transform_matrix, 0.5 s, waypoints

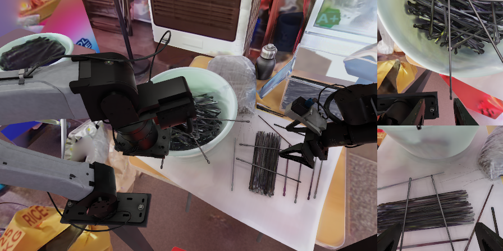R 169 -58 83, 29 69 -66, 91 -40 -2, 92. L 93 280 147, 31 0 -95, -5 -100 -2, 38. Camera -185 172 574, 63 5 -78, 5 -100 -3
right matrix: 0.284 0.914 0.288 0.169 0.601 -0.405 0.689 -0.058 0.747 -0.023 -0.665 0.083; gripper: 0.092
left matrix: 0.948 -0.051 0.313 0.093 -0.055 -0.998 0.004 0.280 0.312 -0.021 -0.950 0.147; gripper: 0.038

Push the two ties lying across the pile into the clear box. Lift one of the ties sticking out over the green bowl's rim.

right matrix: 0.197 0.953 0.229 0.158 0.620 -0.302 0.724 -0.030 0.760 -0.001 -0.650 0.068
left matrix: 0.945 -0.016 0.326 0.084 -0.019 -1.000 0.005 0.269 0.326 -0.011 -0.945 0.136; gripper: 0.030
